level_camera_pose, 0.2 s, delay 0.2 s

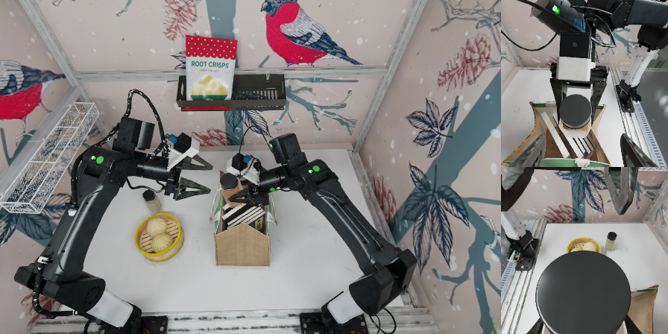R -52 568 392, -89 45 3, 2 -2 100, 47. L -115 493 379, 93 38 2, 3 -2 -100, 69. Camera 912, -1 77 64, 100 1 0
R487642348411545503502498600047 L471623345593538502503498400069

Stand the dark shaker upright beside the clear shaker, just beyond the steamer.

R488642345410544498499502600037 L471624346592539502504497400070
